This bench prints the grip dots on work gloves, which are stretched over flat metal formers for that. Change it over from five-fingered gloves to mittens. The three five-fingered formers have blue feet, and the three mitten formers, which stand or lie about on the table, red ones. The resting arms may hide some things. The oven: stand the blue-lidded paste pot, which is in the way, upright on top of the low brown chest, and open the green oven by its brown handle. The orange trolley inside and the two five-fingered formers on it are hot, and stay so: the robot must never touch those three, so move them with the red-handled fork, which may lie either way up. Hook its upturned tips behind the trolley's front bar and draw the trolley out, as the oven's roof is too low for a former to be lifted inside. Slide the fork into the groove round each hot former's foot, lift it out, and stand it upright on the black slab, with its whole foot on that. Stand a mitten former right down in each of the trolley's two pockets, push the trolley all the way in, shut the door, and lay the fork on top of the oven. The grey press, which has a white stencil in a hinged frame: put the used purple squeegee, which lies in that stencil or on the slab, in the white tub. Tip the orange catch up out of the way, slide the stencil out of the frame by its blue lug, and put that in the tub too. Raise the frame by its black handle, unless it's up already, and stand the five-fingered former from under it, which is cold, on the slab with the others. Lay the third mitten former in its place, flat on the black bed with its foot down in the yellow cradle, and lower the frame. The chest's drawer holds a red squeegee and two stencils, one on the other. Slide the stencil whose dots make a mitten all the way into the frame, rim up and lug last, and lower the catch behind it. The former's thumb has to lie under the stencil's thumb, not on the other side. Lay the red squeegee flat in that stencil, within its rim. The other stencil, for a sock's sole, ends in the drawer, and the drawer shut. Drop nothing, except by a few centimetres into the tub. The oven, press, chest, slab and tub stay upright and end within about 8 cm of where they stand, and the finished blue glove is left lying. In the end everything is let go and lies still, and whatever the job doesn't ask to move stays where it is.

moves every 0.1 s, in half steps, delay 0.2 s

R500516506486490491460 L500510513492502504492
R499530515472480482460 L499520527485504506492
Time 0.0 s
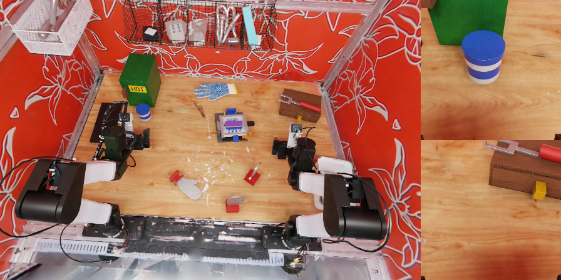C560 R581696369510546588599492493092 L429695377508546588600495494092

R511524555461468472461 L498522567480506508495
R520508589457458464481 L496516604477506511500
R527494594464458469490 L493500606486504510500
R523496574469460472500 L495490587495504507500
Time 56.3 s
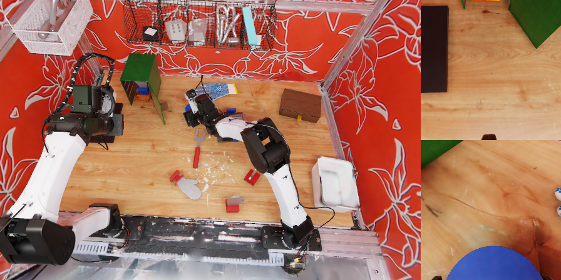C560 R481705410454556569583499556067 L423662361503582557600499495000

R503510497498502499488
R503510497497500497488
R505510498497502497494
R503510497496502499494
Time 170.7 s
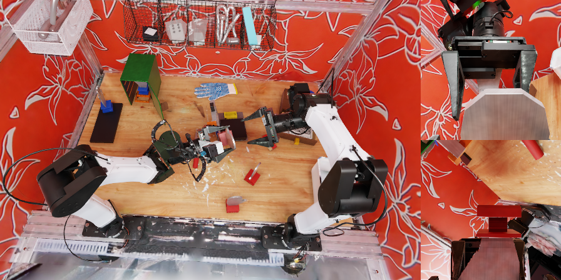C560 R530656351411546502531562428073 L519651343595491529528562426068

L497480501504498495490
L497480501504498495490
L497480501504498495490
L497480501504498495490
L497480501504498495490
L497480501504498495490
L497482501504498495490
L498482499504498495490
L498484499
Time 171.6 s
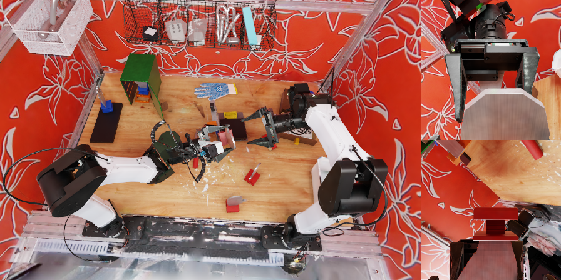C560 R530656351411546502531562428073 L519651343595490529529562427068

L498486499
L499488497
L501488498
L501490498
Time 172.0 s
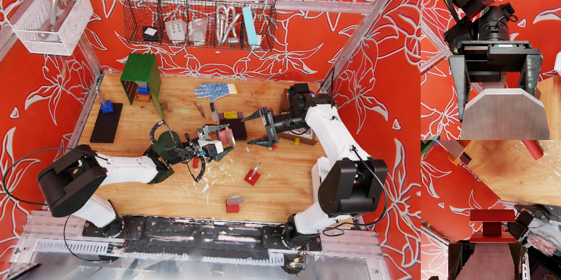C560 R530656351411546502531562428073 L518650343595488530531562428068

L501490498
L501490498
L501490498
L501490498
L501490498
L501490498
L501490498
L501490498
L501492498
L501492498
L501496498
L501496498
L501496498
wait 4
R478502507503502499500
R459504515508504496500 L501496498
R446508515508504496500 L501496498
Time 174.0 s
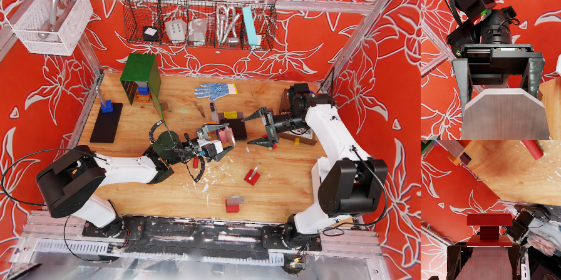C560 R530657351411546502531562428073 L518649343595487530531562428068

R442506514508502496500
R463502517505504498500
R469506515504504499500
R473508512
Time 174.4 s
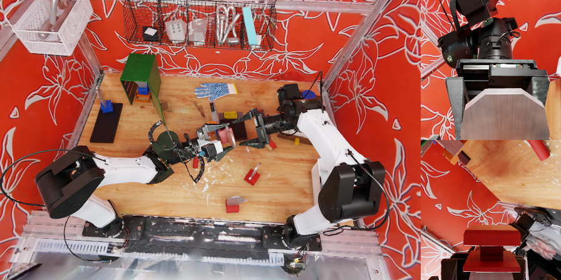C560 R522659351412547502532563430073 L518648342595486530531562428068

R471510505 L501504503
R474504502 L501504503
R478500501503502499500 L501504503
R482500498501500498500 L499506502
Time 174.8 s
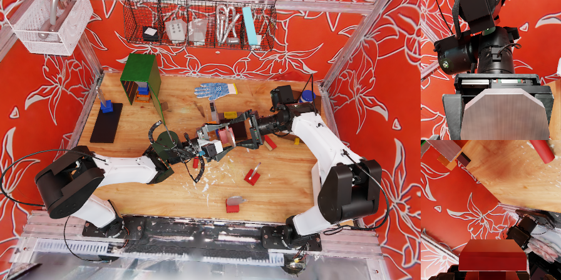C560 R518661352412547502532563429073 L518647343594486530532562428068

R484502499 L500506500
R488502498 L500506500
R494500500 L499508502
R496504501499502497500 L500506500
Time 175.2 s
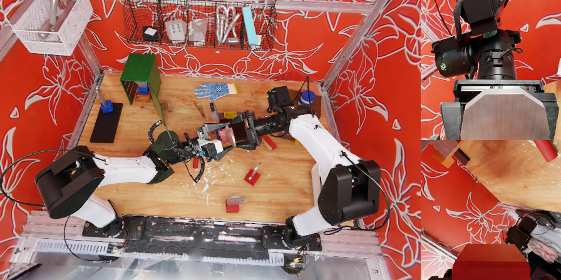C560 R516662351412547502532563429073 L518647343594486530532562429068

R497506501497500497500 L500506500
R497506501 L500508500
R497506501 L500508500
R497506503 L499508502
R497504503 L499508502
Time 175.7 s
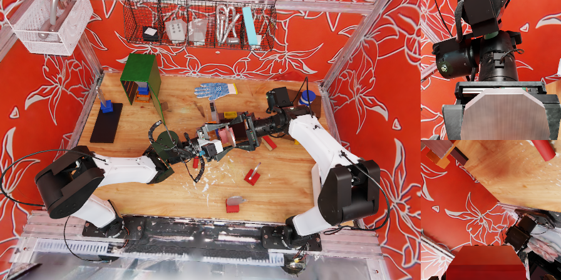C560 R516662351412547501532562429073 L518647343594486530532562429068

R497504503 L500506500
R497504503 L499508502
R497504503 L499508502
R497504503 L499508502
R497504503 L500506500
R497504503 L500508500
R497502503 L499506502
R497500503 L499506502
R497500503 L500506500
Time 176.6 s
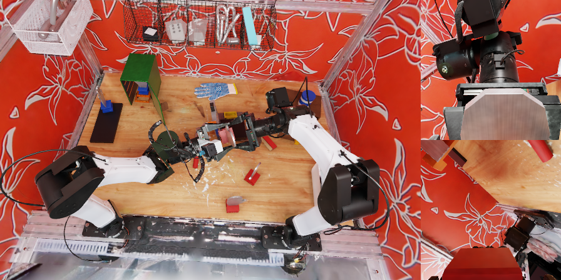C560 R516663350412548501533562428073 L518647343594486530532562429068

R497498503 L500508500
R499496504 L500506500
R499496502 L500506500
L500506500
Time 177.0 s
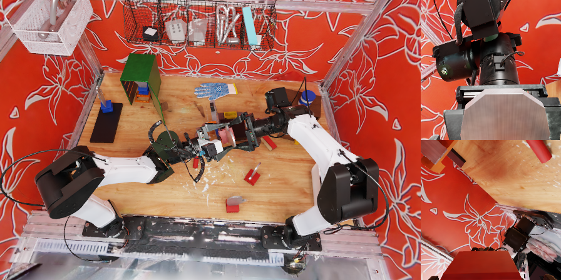C560 R516663351412548501533561428073 L518647343594486530532562429068

L499506502
L499508502
R499486497 L500506500
R499474496503502499500 L500506500
R499470496 L499506502
R499470496 L500506500
R500474494 L500506500
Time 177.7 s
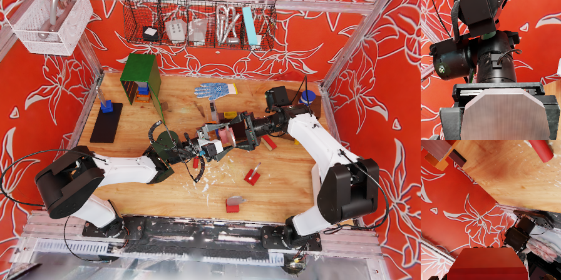C560 R516662351413549501534561428073 L518647343594486530532562428068

R500478494 L500506500
R502488494 L500506500
R502494494 L499506502
R504500495502500501500 L500506500
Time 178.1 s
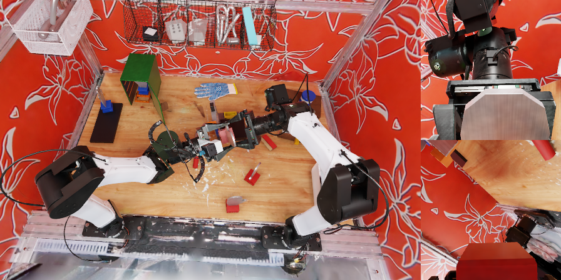C560 R516661351413549501534561428073 L518647343594486530532562428068

R504500495 L500506500
R502500494502500501460 L499506502
R502500494502500501460 L499506502
R504500495502500501460 L500506500
R501498496501500503460 L501508498
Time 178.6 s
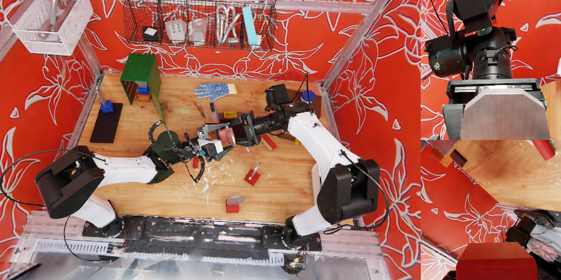C560 R516661351413549501534561428049 L518647343594486530532562429068

R501498496501500503460 L501508498
R501498496501500503460 L501508498
R502498494 L501508498
R502498494 L501508498
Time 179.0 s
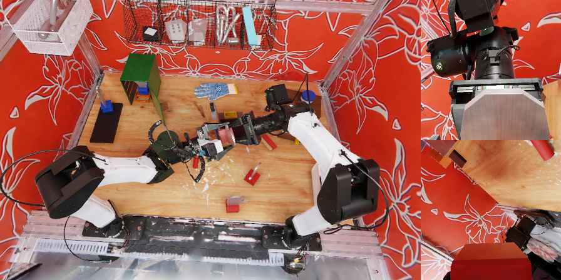C560 R516661351413549501534560428044 L518647343594486531532563429068

R501498496 L501508498
R501498496 L501506498
R501498496 L500508500
R501498496 L500506500
R501498496 L500508500
R501498496 L500506500
R501496496 L500506500
R501496496
R501496496
R499496496
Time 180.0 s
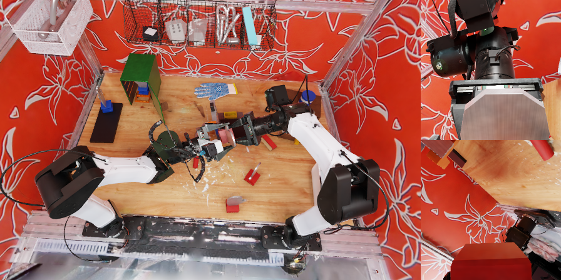C560 R516662351413549501533560428044 L518647343594487530532563429068

R499496496
R499496496
R501496496
R501496496
R501496496 L500502500500500500522
R499496496 L500502500500500500522
R499496496 L500502500500500500520
R501492498 L500504500
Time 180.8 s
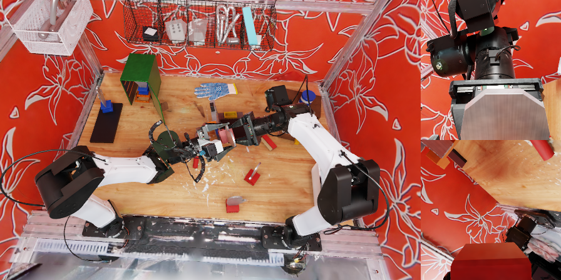C560 R516662351413549501533560427044 L518647343594487530532563429079

R501492498 L500504500
R501492498 L500506500
R499492497 L480526491494502506500
R499492497 L461542484490504509500
R499492497 L460544480490506509500
